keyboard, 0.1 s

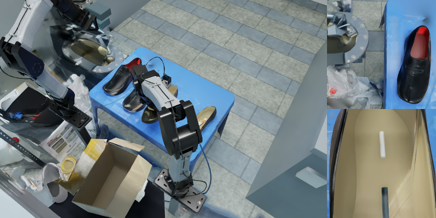R -3 822 544, 26 93 26, 83 -8 -56, 71. L -307 625 822, 29 87 40, 83 -2 -56, 92. Camera 943, 2 84 54, 100 -2 0

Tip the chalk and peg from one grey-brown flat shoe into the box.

R> a13 r5 s5 k1 j2 x40
